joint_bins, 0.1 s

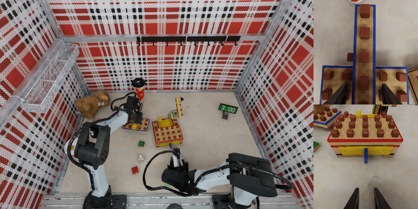R joints 76 98 33 8 53 50, 204 -34 53, 85 13 -50, 16 -99 1, 23. L joints -16 109 73 -23 -4 -5, 450 185 82, 51 -9 -85, -18 -98 0, 49. Camera -122 57 899, 64 0 -77, -1 -100 -1

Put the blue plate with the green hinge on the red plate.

128 128 128 128 128 128 65 128 128 128 128 128 128 137
